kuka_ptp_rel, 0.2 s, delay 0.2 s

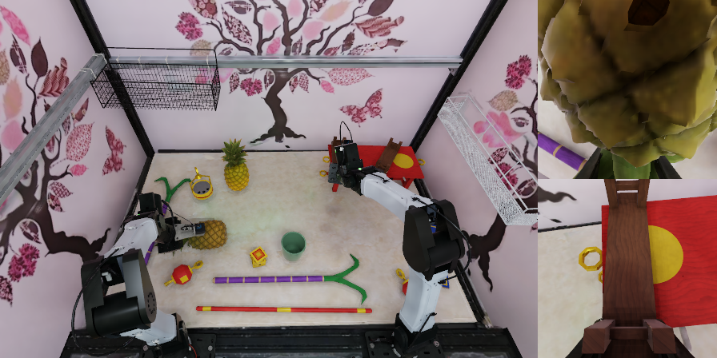R joints 16 113 86 -20 16 18, 520 -201 136, 71 -9 -70, -13 -99 0, 48. L joints 16 87 50 -35 11 93, 310 355 49, 34 -11 -93, -93 -19 -31, 39. Camera -118 65 880, 63 -1 -77, -1 -100 0

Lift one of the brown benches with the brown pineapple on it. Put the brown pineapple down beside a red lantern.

R: GRIP(2.8)
L: PTP_REL {A1 -0.03, A2 -0.09, A3 -0.06, A4 -0.03, A5 -0.03, A6 0.02}
L: GRIP(0.0)
